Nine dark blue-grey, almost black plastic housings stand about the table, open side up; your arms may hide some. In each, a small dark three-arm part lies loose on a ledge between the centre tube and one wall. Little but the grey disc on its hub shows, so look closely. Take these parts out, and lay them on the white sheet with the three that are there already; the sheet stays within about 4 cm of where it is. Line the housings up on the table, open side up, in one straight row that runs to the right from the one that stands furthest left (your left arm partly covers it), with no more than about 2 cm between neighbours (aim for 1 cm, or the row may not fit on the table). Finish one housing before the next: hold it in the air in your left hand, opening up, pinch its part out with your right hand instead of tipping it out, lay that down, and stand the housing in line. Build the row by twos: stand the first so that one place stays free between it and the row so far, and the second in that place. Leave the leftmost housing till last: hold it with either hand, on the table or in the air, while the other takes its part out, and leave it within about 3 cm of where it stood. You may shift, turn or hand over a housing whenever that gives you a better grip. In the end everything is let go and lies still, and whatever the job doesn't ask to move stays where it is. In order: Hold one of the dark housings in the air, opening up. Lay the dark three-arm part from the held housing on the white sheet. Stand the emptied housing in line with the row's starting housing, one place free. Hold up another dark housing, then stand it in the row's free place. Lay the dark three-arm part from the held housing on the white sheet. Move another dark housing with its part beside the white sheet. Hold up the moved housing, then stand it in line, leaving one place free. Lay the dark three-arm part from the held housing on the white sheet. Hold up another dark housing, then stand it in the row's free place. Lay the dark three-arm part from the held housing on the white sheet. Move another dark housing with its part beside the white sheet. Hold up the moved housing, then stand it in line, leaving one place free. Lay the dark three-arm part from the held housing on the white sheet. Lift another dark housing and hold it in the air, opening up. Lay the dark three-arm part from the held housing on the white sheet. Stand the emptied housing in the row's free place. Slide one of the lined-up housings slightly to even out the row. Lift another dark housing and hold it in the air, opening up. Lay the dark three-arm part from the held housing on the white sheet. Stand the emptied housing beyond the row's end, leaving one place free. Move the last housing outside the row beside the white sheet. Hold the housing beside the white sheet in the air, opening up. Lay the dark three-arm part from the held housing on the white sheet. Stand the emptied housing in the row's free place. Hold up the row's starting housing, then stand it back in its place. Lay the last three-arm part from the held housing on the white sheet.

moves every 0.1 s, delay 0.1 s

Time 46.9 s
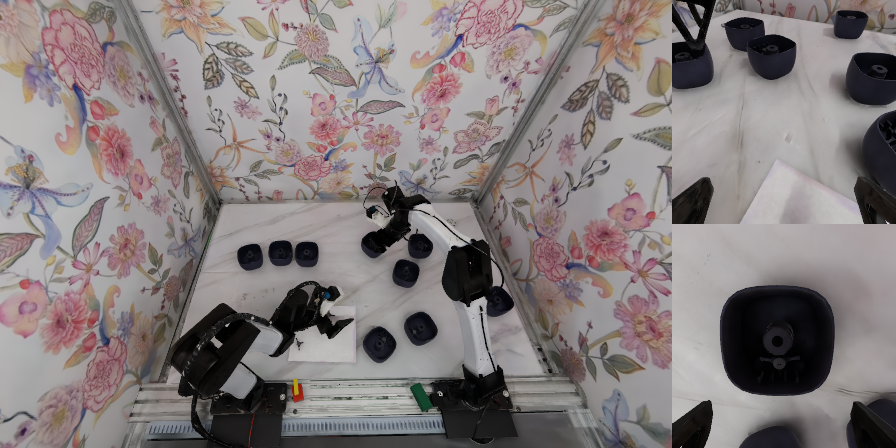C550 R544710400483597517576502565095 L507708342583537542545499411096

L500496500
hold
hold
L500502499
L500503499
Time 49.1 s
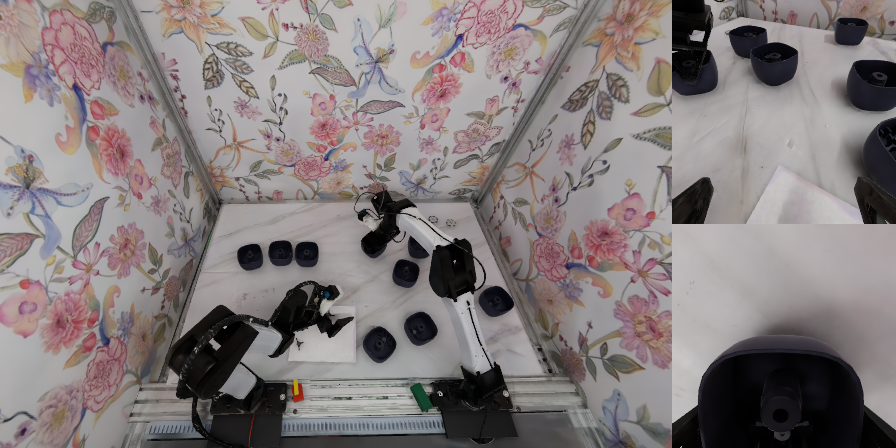C550 R537719407483597519575501566095 L507707342583536542545499411096

R500501498
R503504494497500499500
R503504495
R502503497
R502503497
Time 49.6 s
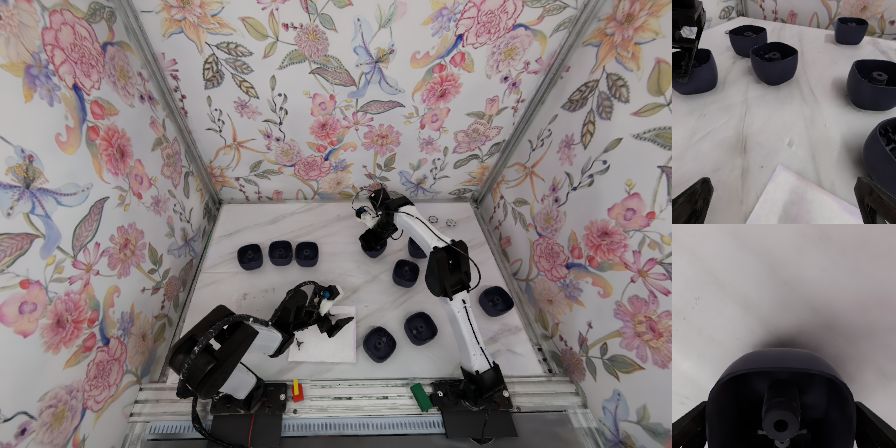C550 R536719408483597518575501566095 L507707342583536542545499411096

R502503497499500500492
R502503497499500500492
R502502498499500500484
R500497501501500500484
R500495501501500501485
R500496501500500501492
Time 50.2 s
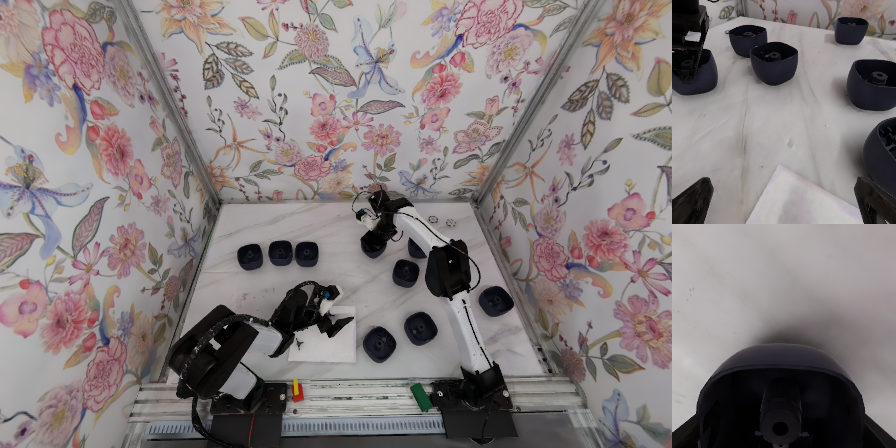C550 R537721406484597516575501566084 L507707342583536542545499411096

R501492499500500500492
R501488496499499500492
R499472494499495500490
R498455492500492501490
R494451481503478502490
